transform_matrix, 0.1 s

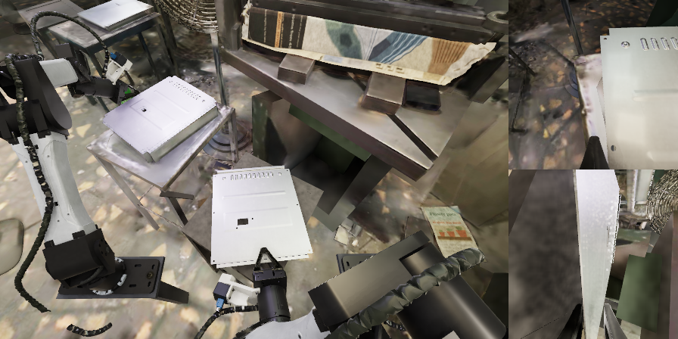R 39 -31 18, 91 9 -40, 39 6 92, 22. L 591 407 55, 60 -50 -62, -64 -77 0, 0. Camera -84 -2 561, 56 -1 -83, -1 -100 1
right matrix: -0.106 0.395 0.913 0.039 0.994 0.057 0.091 -0.031 -0.016 0.917 -0.398 0.018; gripper: 0.022
left matrix: 0.477 -0.643 0.599 0.591 -0.400 -0.766 -0.504 0.407 0.782 0.001 -0.623 0.055; gripper: 0.000

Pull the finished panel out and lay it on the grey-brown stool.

right matrix: -0.099 0.601 0.793 0.025 0.995 0.063 0.076 -0.026 -0.004 0.797 -0.604 -0.001
left matrix: 0.488 -0.648 0.585 0.585 -0.396 -0.762 -0.513 0.395 0.778 0.019 -0.628 0.050
